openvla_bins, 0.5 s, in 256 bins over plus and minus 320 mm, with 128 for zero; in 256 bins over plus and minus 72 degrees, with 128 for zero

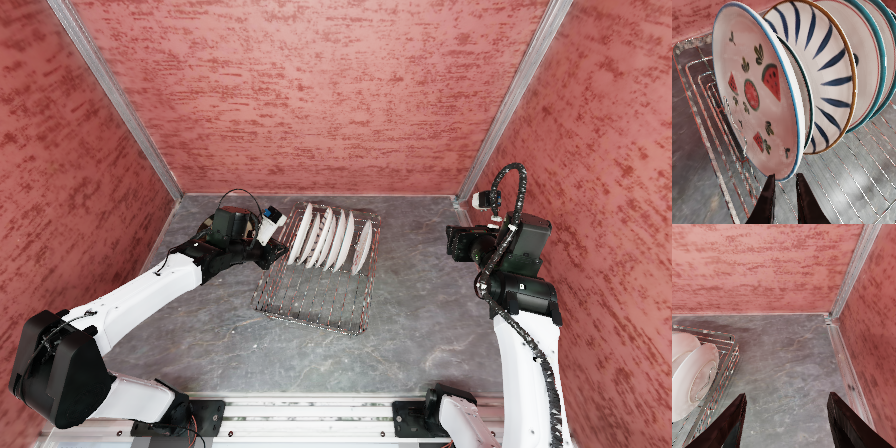R 292 14 622, 2 -39 92, 100 0 -2, 59. L -148 67 749, 58 4 82, 73 43 -53, 17. Camera 799, 1 -63 -77

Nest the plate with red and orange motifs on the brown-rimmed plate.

128 128 128 128 128 128 164 128 128 128 128 128 128 43
